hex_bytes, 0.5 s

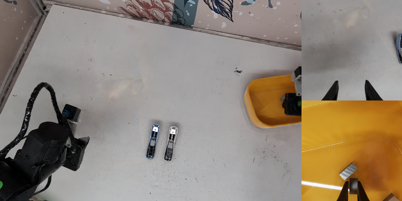R 465 743 268, 2 95 32, 100 0 -6, 16. L -192 627 130, 22 82 54, 93 -1 -37, 44. Camera 760, 0 93 36, 100 0 0

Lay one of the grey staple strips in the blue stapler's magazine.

80C7EB803805815802FDD8008008008008008008BA
